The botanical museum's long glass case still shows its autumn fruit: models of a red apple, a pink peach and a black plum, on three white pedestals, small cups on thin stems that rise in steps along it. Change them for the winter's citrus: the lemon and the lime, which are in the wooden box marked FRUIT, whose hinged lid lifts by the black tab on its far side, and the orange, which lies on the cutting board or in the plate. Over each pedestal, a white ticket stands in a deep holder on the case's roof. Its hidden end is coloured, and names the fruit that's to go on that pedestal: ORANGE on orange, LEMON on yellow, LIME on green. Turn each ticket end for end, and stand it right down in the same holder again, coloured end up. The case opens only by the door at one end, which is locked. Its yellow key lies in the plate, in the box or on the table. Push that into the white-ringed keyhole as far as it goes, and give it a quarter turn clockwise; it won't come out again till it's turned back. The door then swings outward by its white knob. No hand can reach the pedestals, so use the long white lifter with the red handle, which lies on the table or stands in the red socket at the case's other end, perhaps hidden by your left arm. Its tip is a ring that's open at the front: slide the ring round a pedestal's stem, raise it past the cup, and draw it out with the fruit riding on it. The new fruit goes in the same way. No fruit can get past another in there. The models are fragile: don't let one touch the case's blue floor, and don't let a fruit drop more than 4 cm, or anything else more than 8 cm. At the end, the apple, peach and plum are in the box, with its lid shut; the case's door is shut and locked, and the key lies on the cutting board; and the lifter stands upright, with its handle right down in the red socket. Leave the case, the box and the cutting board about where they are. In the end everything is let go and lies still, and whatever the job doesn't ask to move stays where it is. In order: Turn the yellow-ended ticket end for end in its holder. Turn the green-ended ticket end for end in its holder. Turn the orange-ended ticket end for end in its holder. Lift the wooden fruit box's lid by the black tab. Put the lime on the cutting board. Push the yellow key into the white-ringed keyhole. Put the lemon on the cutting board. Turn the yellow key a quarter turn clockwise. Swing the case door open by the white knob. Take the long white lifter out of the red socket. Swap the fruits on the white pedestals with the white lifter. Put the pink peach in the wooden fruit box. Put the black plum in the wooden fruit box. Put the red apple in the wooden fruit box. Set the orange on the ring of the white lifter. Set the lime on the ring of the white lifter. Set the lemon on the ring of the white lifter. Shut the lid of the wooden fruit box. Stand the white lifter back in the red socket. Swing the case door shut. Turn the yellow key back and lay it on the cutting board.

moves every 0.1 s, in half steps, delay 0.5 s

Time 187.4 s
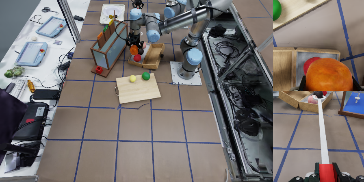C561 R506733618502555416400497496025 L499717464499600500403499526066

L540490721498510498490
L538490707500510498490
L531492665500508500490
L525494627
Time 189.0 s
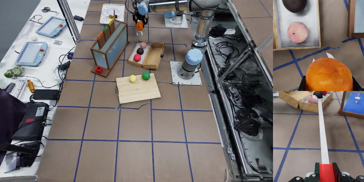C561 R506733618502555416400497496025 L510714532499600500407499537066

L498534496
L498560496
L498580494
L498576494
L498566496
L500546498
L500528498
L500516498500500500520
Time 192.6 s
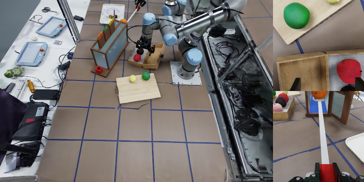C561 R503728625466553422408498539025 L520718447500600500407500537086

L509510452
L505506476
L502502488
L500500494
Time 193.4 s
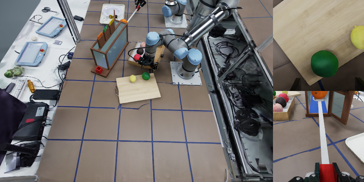C561 R504728625466552422408498539025 L525725416500600500407500537086

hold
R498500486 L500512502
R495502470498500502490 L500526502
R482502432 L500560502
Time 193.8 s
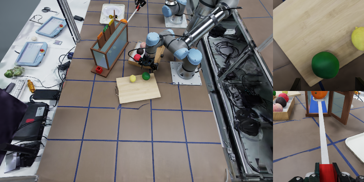C561 R503728625466553422408498539025 L525725415499600500407499537086

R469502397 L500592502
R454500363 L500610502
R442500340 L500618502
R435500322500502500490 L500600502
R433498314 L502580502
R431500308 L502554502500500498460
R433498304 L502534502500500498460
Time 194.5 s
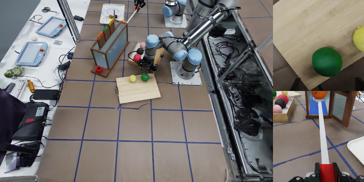C561 R501728619466552422408498539025 L524731415499600500407499537086

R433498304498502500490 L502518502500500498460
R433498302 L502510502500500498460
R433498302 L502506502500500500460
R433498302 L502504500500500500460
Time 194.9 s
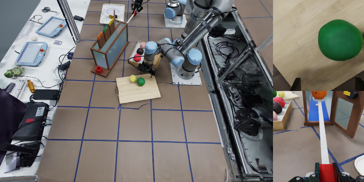C561 R494729599465552422408497539025 L524743415499600500407499537086

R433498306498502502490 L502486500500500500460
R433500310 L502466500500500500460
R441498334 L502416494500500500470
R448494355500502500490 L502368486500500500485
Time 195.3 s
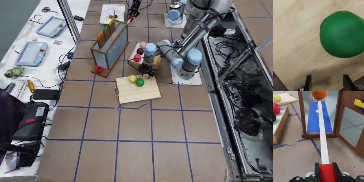C561 R486729579465553423408498540025 L524746415500600500407500537054

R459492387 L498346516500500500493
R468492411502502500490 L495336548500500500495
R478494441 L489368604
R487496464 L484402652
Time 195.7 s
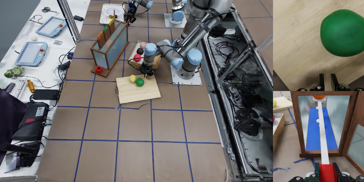C561 R476729553464552423409498540025 L524745415500600500407500537010

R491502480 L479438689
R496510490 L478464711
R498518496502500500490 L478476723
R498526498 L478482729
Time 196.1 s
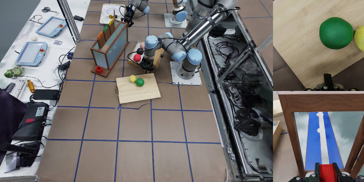C561 R471729538464552423409498541025 L524729417500600500407500537000

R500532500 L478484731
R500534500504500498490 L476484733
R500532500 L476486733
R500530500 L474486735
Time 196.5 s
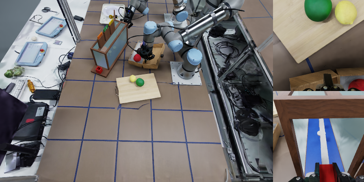C561 R470729535464553423409497541025 L522720434500600500407500537000

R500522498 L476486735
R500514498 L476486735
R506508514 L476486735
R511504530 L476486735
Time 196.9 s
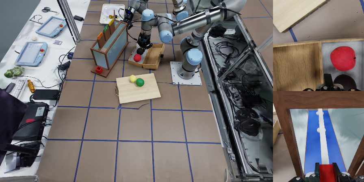C561 R470732535464554424409498541025 L518718465500600500407500537000

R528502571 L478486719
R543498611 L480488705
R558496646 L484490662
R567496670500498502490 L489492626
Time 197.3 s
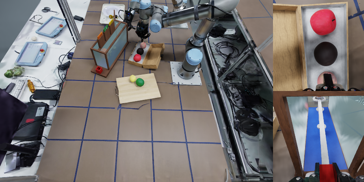C561 R470735535464555424409498541025 L515717493500600500407500537000

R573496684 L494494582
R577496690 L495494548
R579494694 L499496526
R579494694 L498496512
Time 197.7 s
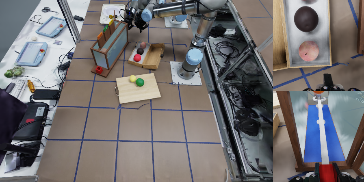C561 R472736542464555424409498541025 L512715519500600500407500537000

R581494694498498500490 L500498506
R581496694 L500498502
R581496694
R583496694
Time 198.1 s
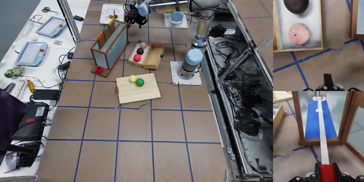C561 R480736564465555424409497541025 L511715531500600500407500537000

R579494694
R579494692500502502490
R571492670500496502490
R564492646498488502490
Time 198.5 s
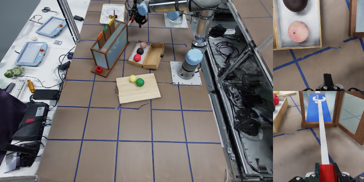C561 R489736588465555424408498540025 L511714532500600500407500537000

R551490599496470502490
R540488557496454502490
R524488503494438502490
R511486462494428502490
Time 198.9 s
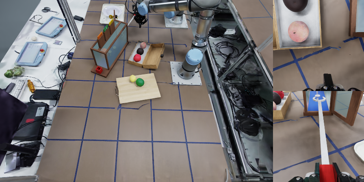C561 R499736611466555424408498540025 L511714532500600500407500537000

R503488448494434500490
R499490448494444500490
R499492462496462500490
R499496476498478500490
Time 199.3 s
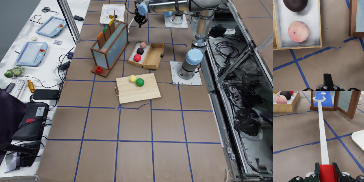C561 R505735625473554420405497530025 L511714532500600500407500537000

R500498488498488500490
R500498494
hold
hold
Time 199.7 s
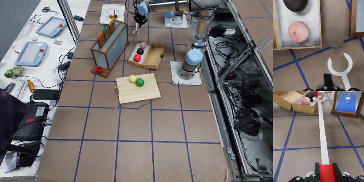C561 R506734620495552415400497504025 L511714532500600500407500537000

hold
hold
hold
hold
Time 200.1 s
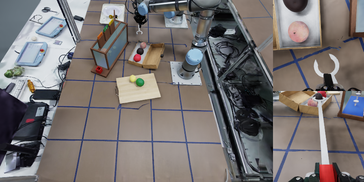C561 R506733618501552414400497497025 L511714532500600500407500537000

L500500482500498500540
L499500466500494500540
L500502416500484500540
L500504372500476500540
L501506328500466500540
